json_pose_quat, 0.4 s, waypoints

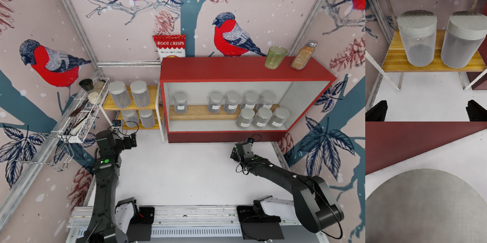R 298 -297 75, 62 -31 -72, -43 -90 2, 91. L 321 354 256, 90 0 -44, 0 -100 0, 92. Camera -123 66 883, 65 0 -76, -1 -100 0
{"right": {"position": [0.298, -0.297, 0.075], "rotation": [0.092, 0.906, -0.198, 0.363], "gripper": 0.091}, "left": {"position": [0.321, 0.354, 0.256], "rotation": [0.001, -0.849, -0.002, -0.529], "gripper": 0.092}}

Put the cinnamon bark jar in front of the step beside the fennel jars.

{"right": {"position": [0.307, -0.298, 0.067], "rotation": [0.083, 0.910, -0.193, 0.357], "gripper": 0.092}}
